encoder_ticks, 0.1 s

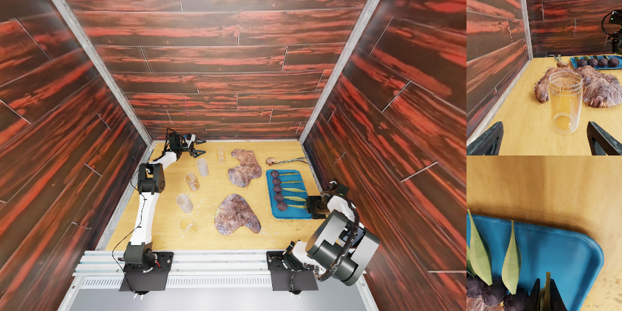R joints -43 81 43 -42 -18 47, 218 -440 51, 32 11 -94, -95 -1 -32, 9. L joints -2 159 127 17 83 20, 592 123 119, 8 -100 -3, -99 -8 -8, 83. Camera -46 -66 797, 64 0 -77, -1 -100 -1
1561,2973,2536,1573,1847,2582,9,2027,3856,3498,2237,2996,2271,83

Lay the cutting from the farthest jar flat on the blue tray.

1569,2992,2502,1622,1847,2587,0,2027,3856,3498,2237,2996,2271,84
